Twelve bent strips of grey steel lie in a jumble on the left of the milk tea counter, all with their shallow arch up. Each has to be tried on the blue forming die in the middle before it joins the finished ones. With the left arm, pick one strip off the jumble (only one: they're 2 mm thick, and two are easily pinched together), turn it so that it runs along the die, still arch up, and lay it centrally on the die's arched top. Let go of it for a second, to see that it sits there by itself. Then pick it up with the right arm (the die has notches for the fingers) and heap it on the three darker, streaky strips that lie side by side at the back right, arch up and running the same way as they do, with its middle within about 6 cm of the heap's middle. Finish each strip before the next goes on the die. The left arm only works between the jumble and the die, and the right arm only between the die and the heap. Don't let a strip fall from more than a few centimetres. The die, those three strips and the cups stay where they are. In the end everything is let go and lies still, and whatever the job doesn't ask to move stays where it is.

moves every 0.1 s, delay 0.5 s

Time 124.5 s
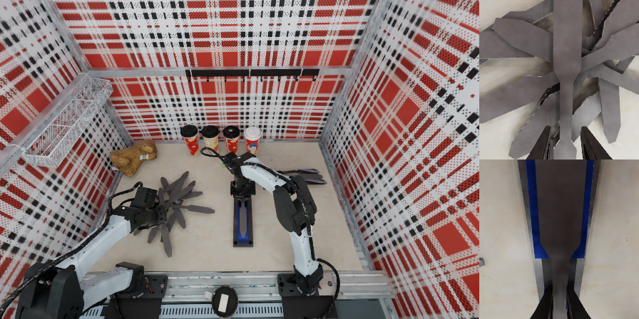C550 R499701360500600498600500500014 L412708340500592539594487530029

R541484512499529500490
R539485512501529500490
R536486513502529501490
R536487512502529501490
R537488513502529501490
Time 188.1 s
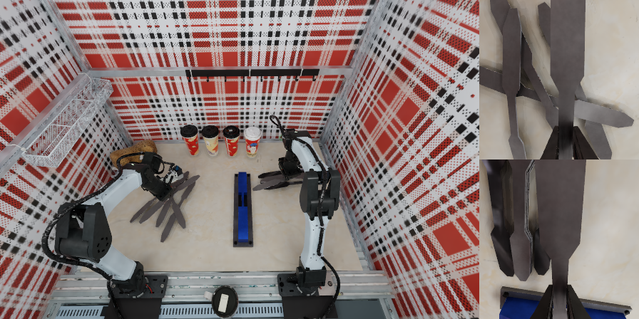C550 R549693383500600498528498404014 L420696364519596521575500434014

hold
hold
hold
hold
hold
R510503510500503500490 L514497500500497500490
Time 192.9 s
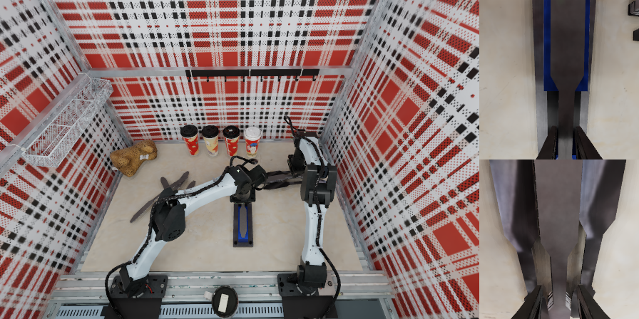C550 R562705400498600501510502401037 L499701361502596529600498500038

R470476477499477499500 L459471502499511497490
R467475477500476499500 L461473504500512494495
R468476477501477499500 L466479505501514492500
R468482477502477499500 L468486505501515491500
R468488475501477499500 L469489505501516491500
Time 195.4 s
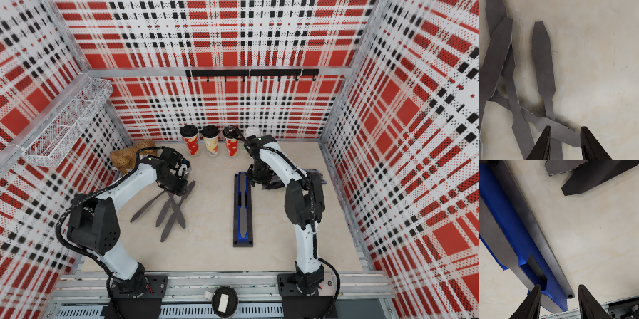C550 R514689367500600494595498469037 L430695367519596519590490459029

R480508494505486501500 L475501502502518492500
R487507499505490501500 L485500503502516492500
R491508502505494501500 L490496505504514492500
R493510504505497501500 L493493506505513492500
R495511503504498501500 L495492506505511492500
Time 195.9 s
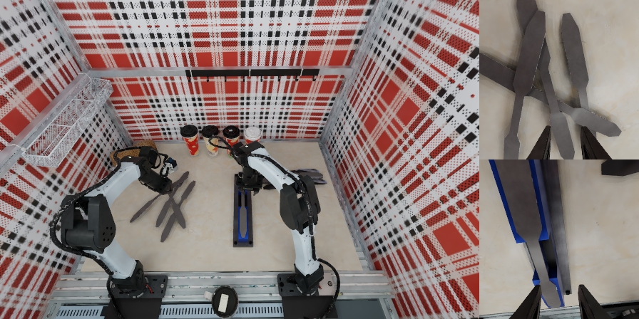C550 R504692360501600494600498491037 L414696369524595518586489449029

R495511503504498501500 L495493506504510493500
R495511504504499501500 L498493506504509493500
R496510504503499501500 L499493506504508493500
R496509504503499500500 L500493505503507493500
R496510504503499500500 L500492505503506493500
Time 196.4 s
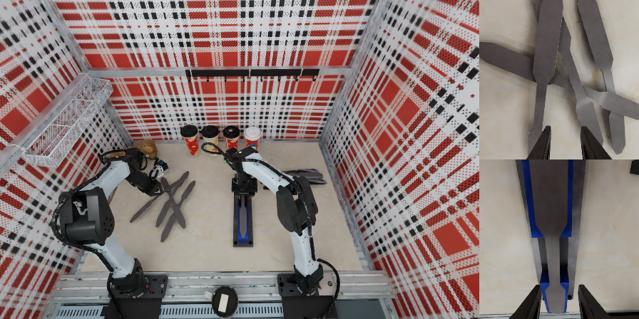C550 R500696359501600495600499499037 L404699369527595514579486440029

R497512502 L500492506503506492500
R497514502 L500493506504505492500
R498512502 L502492505504505493500
R498510502 L506492504504504493500
R498509501 L508491505503504493500
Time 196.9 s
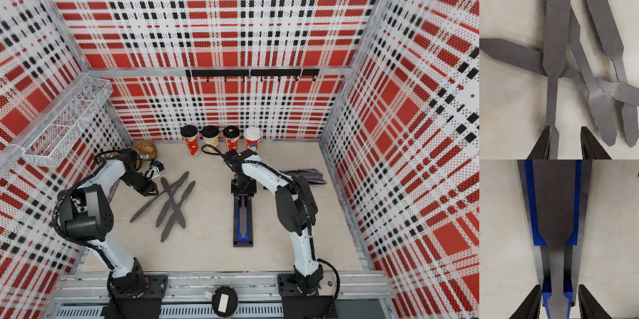C550 R500698360500600497600500499037 L400700369529595512575485436029

R499508500 L509491505503503493500
R499507500 L508491505503503493500
R499507500 L509491505504502493500
R499506501 L507492504503502494500
R499504501 L506494503502501495500
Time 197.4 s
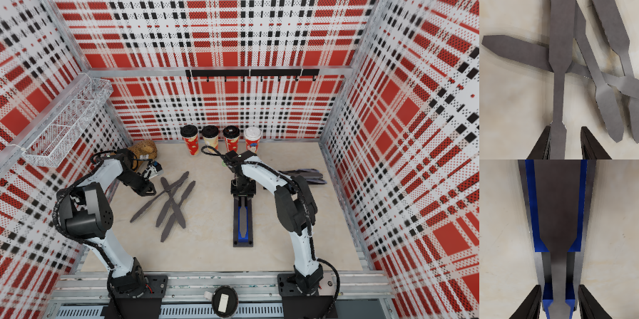C550 R499700360500600498600500499037 L398700369530595512574485434029

R500502501 L504496502502501497500
L502498501
hold
hold
hold
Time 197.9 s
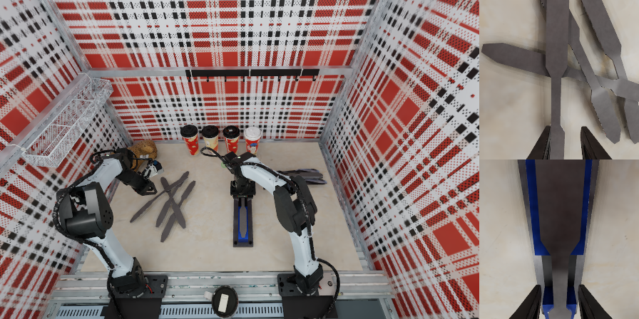C550 R499701360500600498600500500037 L399698370534593513572483432029

R500500499500500500463 L498511500499499500500
R500500499500500500463 L498522500
R500500499500500500485 L498533501498499499500
R500500499500500500487 L498541501497500498500
R501487500500500500487 L499537504
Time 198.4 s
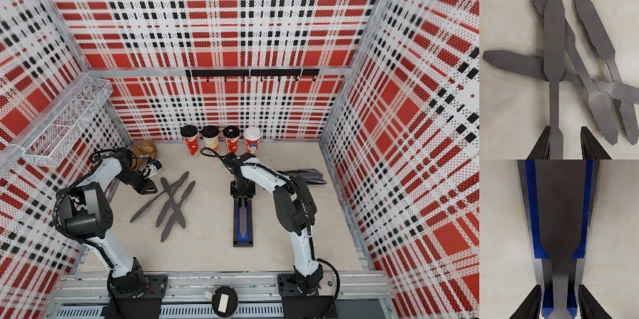C550 R499701361501600499600499500037 L400698371536592514571482432029

R501475500500500500487 L499531505
R510466504500506500490 L500519505
R518462508500513501490 L500511503
R529470510499520500490 L500507501
R538476512499526500490 L501506499
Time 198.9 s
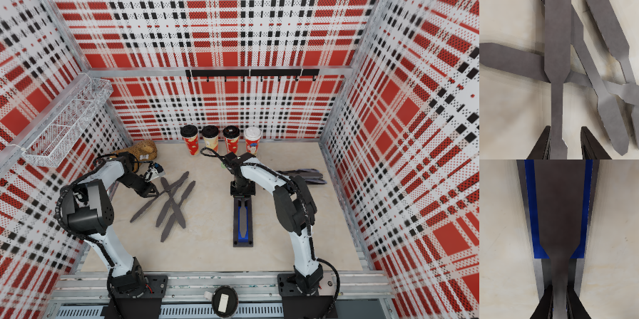C550 R499702360501600499600499500014 L399708371538592511571479433029

R540482513500529500490 L501506498
R538484514501530501490 L501506497
R536485514502530501490 L501506497
R537486513502530501490 L501504498
R537487513502530501490 L501502499
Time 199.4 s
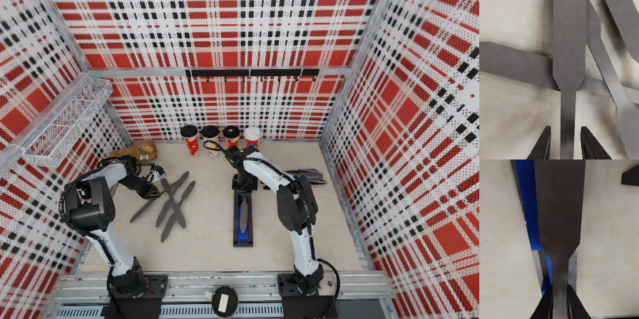C550 R504694364502600498599498487014 L399711372538592513571480432029

R537488513502530501490
R537488513503530501490 L500500500500500500472
R537489513503530501490 L500500500500500500472
R536490514503529501490 L500500500500500500488
R535491515503529501490 L500500500500500500488
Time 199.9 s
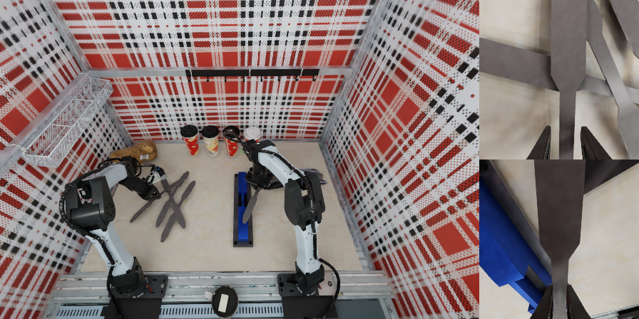C550 R519694370502600496588497453014 L399712372538592512571479433029

R532491515503527501490 L500488500500499500488
R528492516503525501490 L501476500
R523493515502521501490 L503469500501492504490
R520494513502519501490 L505462501502485507490
R517494510501516501490 L506462502504479510490
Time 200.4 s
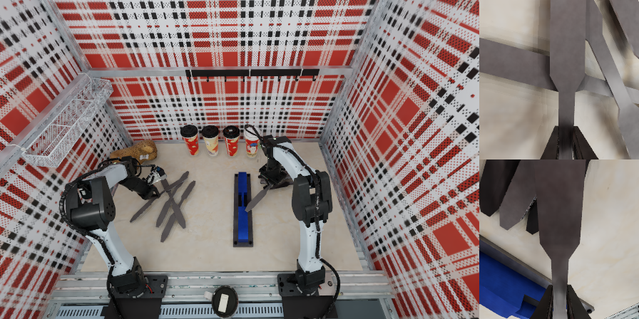C550 R532694374501600496569496427014 L399712372538592512571479433013

R516493507501514501490 L509467501504477510490
R514492507501512501490 L507477501503477510490
R512492505501511500490 L504483503503477509490
R512492505501510500490 L501485506504479509490
R512493504501510500490 L501484507505481509490
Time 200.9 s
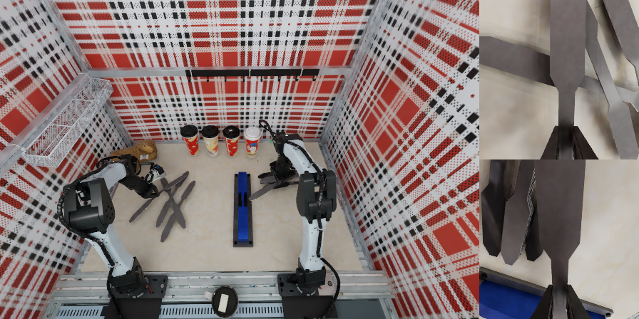C550 R542695380500600497546497411014 L401706371534593515577482439013

R513493504500510500490 L500483508506483509490
R514493504500510501490 L501483507506484508490
R511493503501508500490 L501484507506484508490
R508492501500505500490 L501484507506484508490
R505492500500504500490 L499484507507487506490
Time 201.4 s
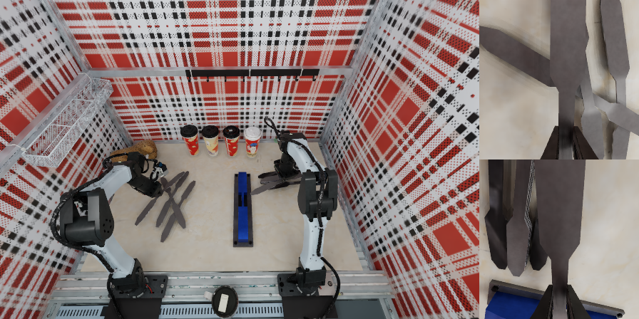C550 R545695382500600498536498407014 L406703369522596519589488457013

R504492500501503500490 L496485507507491505490
R504492500 L494485508507493504490
R504492500 L494485508507495504490
R504492500 L495485508507496503490
R503493500 L496485508507497503490
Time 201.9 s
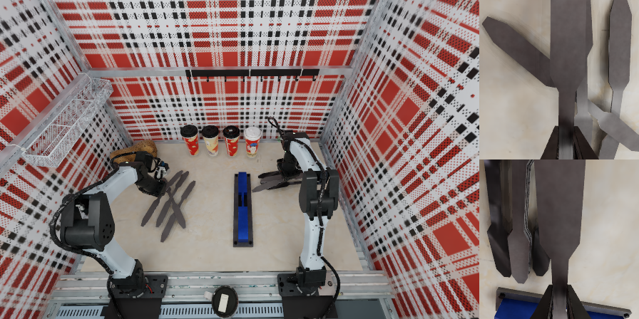C550 R547695383500600498530498405014 L409702369512597521595494469014

R502495500 L497486507506498503490
R501496500 L499492505504499502490
R500496500 L500496503
R500496501 L500499502
R500497501 L500499502
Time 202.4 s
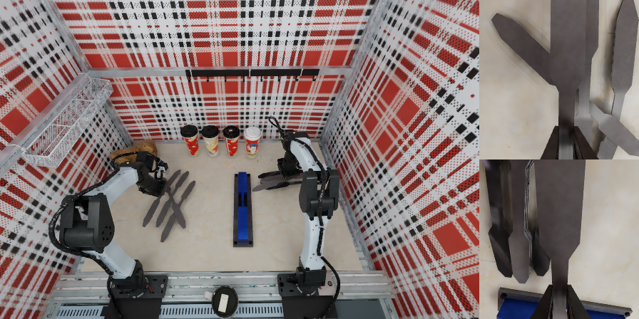C550 R548694383500600498528498404014 L407700369510597524596497474014

R500497501
R500498500
R500498500
R500498500
R500498500
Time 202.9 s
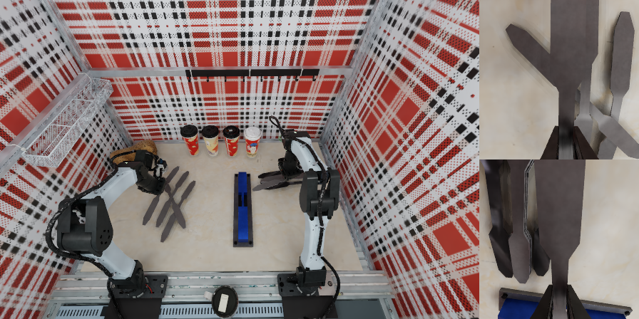C550 R548694383500600498528498404014 L407699370508596527597499475014

hold
hold
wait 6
R511504510499503501490 L514497498499499500490
R521507519499507501490 L528492496500497500490
R525509525499508501490 L535490495499496500490
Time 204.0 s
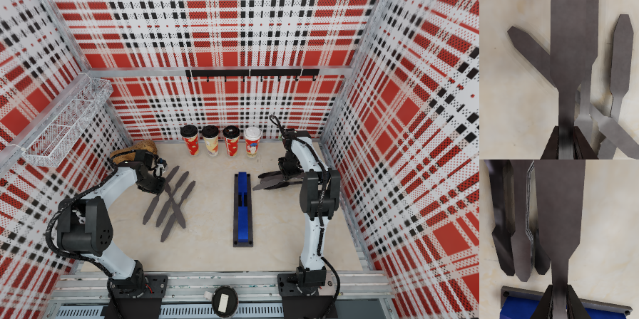C550 R548693383500600499528499404014 L407698371508596527597499475014

R525523525497509502490 L537489492499494499490
R521533522494509502490 L534487491499492500490
R518535521494509503490 L532487490499491500490
R512538519495507503490 L533488489499491500490
R506540515495505503490 L533489490499491500490
R500539510496503503490 L533492490498491501490
R497537511498502502490 L533494490498491501490
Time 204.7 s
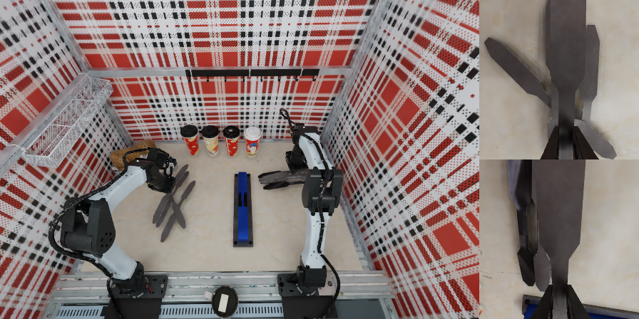C550 R558693392500600503518503402014 L422695371508596528597499474013

R496528509 L534500489497490502490
R496524505498501502490 L534505488496490503490
R497522503497500502490 L532507489496490503490
R496522501496500502490 L531506490497490503490
R496522500496500502490 L531506490498490503490
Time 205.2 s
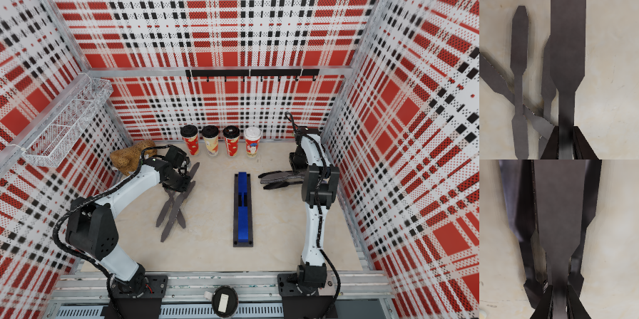C550 R563702398499600501511501401014 L439689368509595531597498478014

R496521500496500502490 L532506490498490503490
R497517500497500502490 L523506492498491504490
R497510500 L522507492498491504490
R498503500 L524507492498491504490
L530506492498491505490
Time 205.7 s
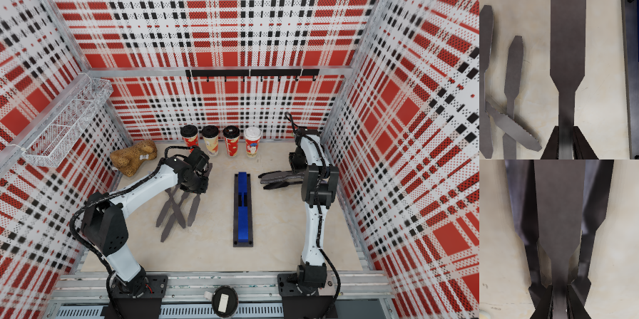C550 R563704399499600502511502401014 L457688365508595530599497483014

L524507492498493505490
R499500500500500500521 L522508491498492505490
R499499500500500500521 L521509491498491506490
R500499499499500500517 L525509492498491506490
L529515492498492506490
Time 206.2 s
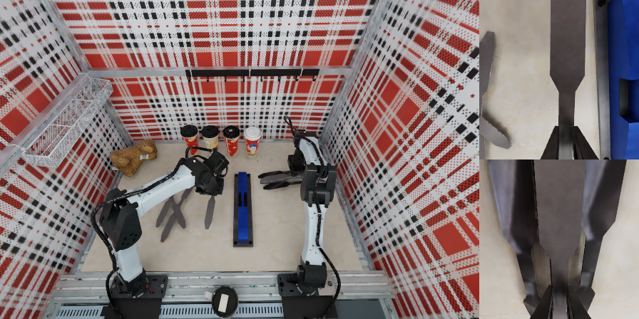C550 R562708399498600499510499401014 L473687363507595530599496489014

L527521491498493506490
L522523494498493507490
L514530497498493507490
L509534501499494507490
L500534503499495506490
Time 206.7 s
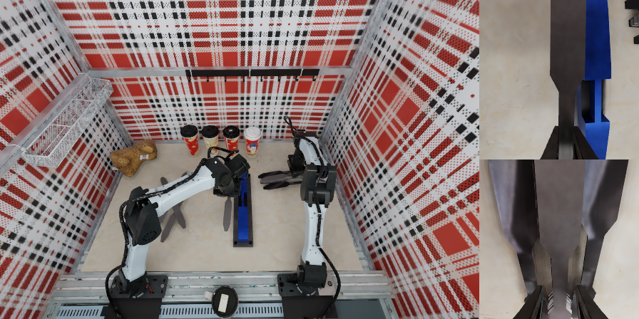C550 R562708399497600499510500401033 L489687360507595531600495494014

L498532505500497506490
L496522505501497504490
L494517503501498505490
L491515501500498505490
L490515500499498506490
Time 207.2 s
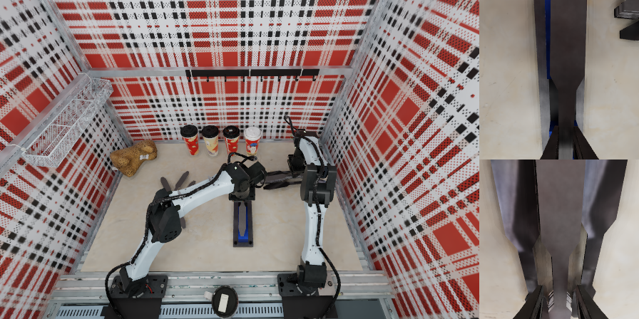C550 R562708399497600499510499401033 L499696359503596529600497498014

L489515499499498506490
L489515499499498507490
R500489501500500500505 L490514499499498506490
R500478501501499500505 L492511499499499505490
R498468498501494500500 L494505499499499503490
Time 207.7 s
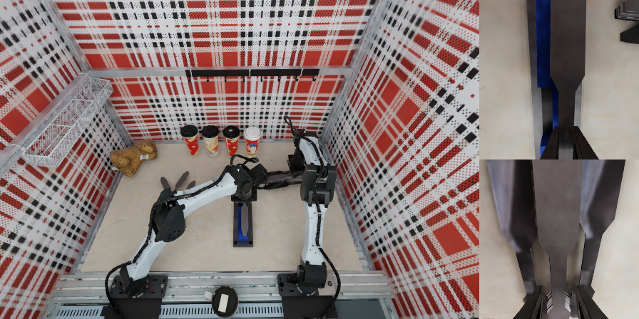C550 R562708399497600498510499401033 L501698360505595530600495498014

R495464492500488499500 L495503499
R488465485499482499500 L496502499499500502526
R483467481499478499500 L497501499499500502526
R474470477499475499500 L496488499499501502520
R468467476501474499500 L497474499
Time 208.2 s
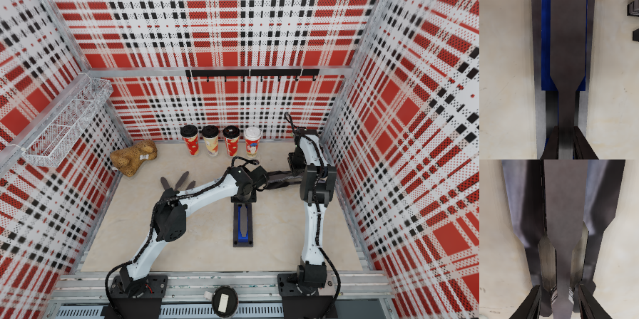C550 R562703401498600501511501401037 L500701361501595530600499500014

R466469474502474499500 L489465502
R466475475502475499500 L480462504500503498500
R468482476502475499500 L466470505499505499490
R469486479503475499500 L458469508499506497490
R469487481505475500500 L459471510500507495495
